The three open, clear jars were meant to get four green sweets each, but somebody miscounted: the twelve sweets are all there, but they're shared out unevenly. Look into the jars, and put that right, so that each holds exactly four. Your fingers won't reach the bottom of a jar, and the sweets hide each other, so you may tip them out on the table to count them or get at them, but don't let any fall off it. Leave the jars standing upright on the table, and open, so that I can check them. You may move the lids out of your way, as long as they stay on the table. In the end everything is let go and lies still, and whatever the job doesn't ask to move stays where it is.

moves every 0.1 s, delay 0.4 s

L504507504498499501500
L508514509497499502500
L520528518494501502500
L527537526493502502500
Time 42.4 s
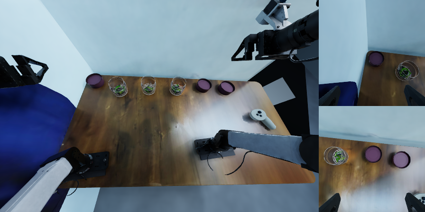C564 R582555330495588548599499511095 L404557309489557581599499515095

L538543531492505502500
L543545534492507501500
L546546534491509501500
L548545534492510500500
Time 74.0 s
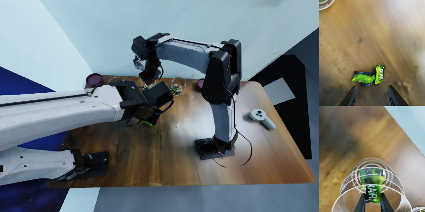C564 R490614344486598513570500572031 L500611291512597522590498456045

R519460484498497498500 L493508496498498504500
R524456484502495502500 L494508496498498504500
R536463482509490509504 L494507497498499504500
R543464484516486516500 L495506498499499504500
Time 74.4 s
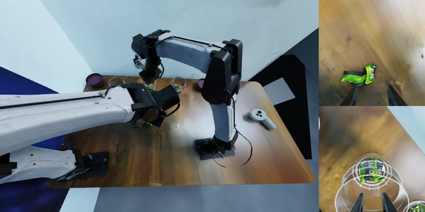C564 R492609342489599511570500572028 L501612290511597520590499455045

R556473476515485516507 L496504499
R559480471512484515505 L498501500
R562488464509483512506
R564495457506481509500
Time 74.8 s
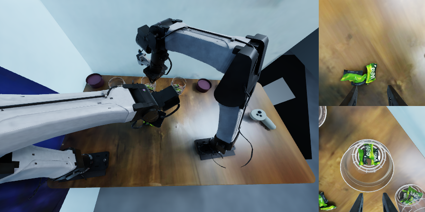C564 R504601336486598513566500575031 L500613289509598518590500457045

R561496454505480509506
R558496453504480509500
R547498464503489507500
R538501474501498505500
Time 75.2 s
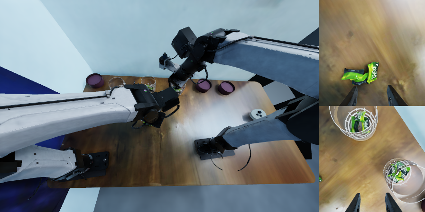C564 R528597326474595520559500581039 L500614289508598518590500457045

R518504483499499503500
R505506486497498502500
R498505488497496502500
R497504489498496502500
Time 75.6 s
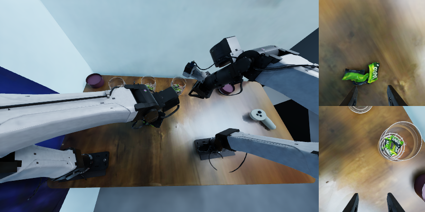C564 R548595318467591525555497583042 L499614289507598519590501457045

R497504489498497502500
R496504489498497502500
R497503491498498502500
R498501494
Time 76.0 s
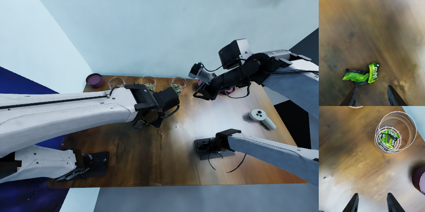C564 R550595317467591525556498583042 L499614289507598519590501457045

R498500497
hold
hold
hold
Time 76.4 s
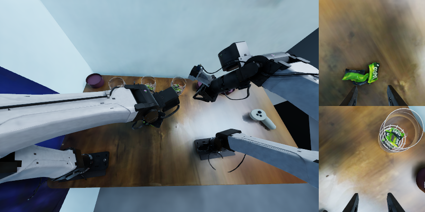C564 R550596315465591523555500584042 L499614289507598519590501457045

L511512509502501496500
L521524519504502493500
L518536519503501494500
L510543514501500497500
L501537508499500499500
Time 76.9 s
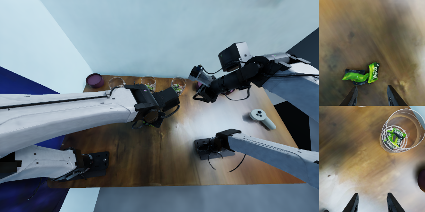C564 R550596315465591523555501584042 L500614289508598519590501457044

L499530505499500500500
L497522502499500500500
L495519500498500501500
L490509496497500503500
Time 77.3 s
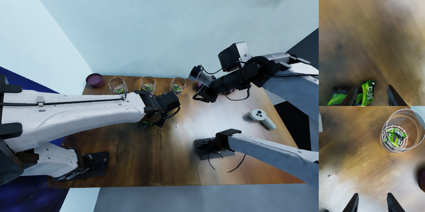C564 R549596315465591522555501584042 L503625293510597520590500456044

L485505493496500505500
L485502490496499504500
L486498487497498503500
L485498483497498502500
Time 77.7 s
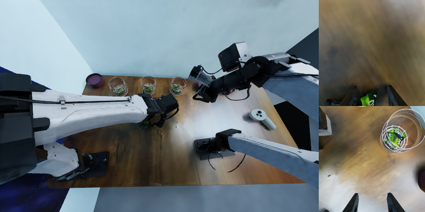C564 R549596315465591522554501584042 L504628293510597520590500456044

L485498483498498501500
L488499482
L490500483500499499500
L494505489500499498500
L498510495501500497500
L496510497499500499463
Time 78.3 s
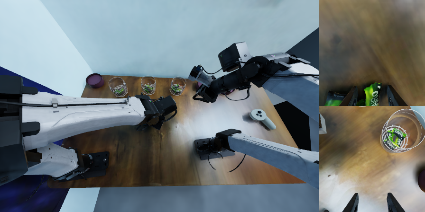C564 R549596315465591522554501584042 L500628289508598519590501457044

L492511494498500501462
L493511493497500501481
L491510491495500502486
L489507490495500503486
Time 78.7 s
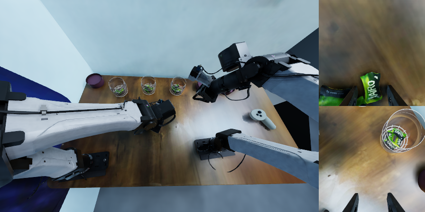C564 R549596315465591522554501584042 L499628288508597521590502457026

L489503490495500504487
L485488488494501506490
L480473485493502508490
L477454495494510505490
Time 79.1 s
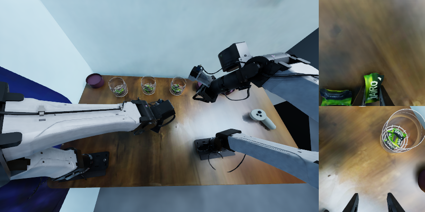C564 R549596315465591522554501584042 L500628288510597522590501457021

L479440507496518500490
R493503497500502498500 L469446525498523497490
R485507493500504496500 L459460538498525497490
R468512485500504495500 L449474541497523499490
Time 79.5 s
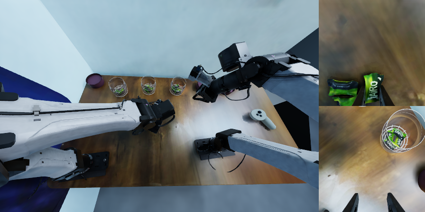C564 R549596315465591522554501584042 L496623286504598518589505455021

R457515482500506495500 L449477540497522499490
R446517476500504495500 L451474540498521497490
R441518474499502495500 L453471540499520495490
R439521471498499494500 L454474543500519495490
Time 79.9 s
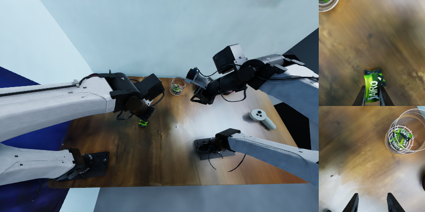C564 R544599310467592520552500586042 L484608299509598518581503442021

R437521469498497495500 L455479544499518495490
R437516470499495496500 L457493546499516496490
R437513471499494497500 L458502546499514496490
R450509479500494497500 L467506536499506496490
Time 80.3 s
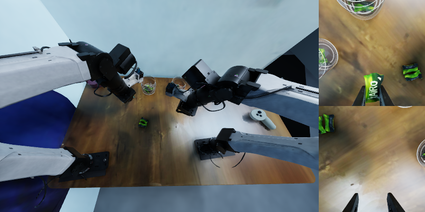C564 R525606296473596512542500591042 L465600315511598517575503434021

R462507485500493498500 L475504529500499496490
R479502495501497499500 L490501515500499496490
R488498501 L500499507500500495490
R493497504 L505499502500501495490
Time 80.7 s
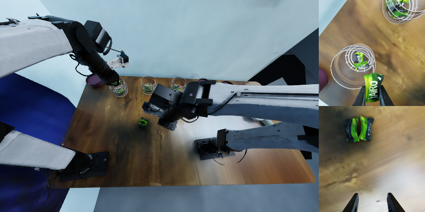C564 R507613283480598505530501596042 L448599333513598517570503429021

R494497505 L505499501499501495490
R495498505 L505500501499501496490
R495498505 L505500501499501496490
R496499504 L505500500499501496490
